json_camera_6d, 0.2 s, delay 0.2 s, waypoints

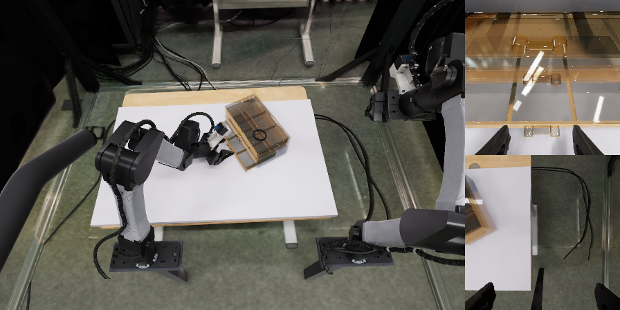R 389 -107 663, -1 4 100, 100 -2 1, 93. L -21 -30 963, 76 -10 64, 48 75 -46, 62. Camera 842, -2 -51 -86
{"right": {"position": [0.389, -0.107, 0.663], "rotation": [-0.022, -0.999, 0.044, 1.000, -0.021, 0.011], "gripper": 0.093}, "left": {"position": [-0.021, -0.030, 0.963], "rotation": [0.428, -0.658, -0.620, 0.484, 0.746, -0.457], "gripper": 0.062}}

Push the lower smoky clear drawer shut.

{"right": {"position": [0.389, -0.107, 0.663], "rotation": [-0.022, -0.999, 0.044, 1.000, -0.021, 0.012], "gripper": 0.093}, "left": {"position": [0.001, -0.038, 0.971], "rotation": [0.428, -0.664, -0.612, 0.486, 0.741, -0.464], "gripper": 0.061}}
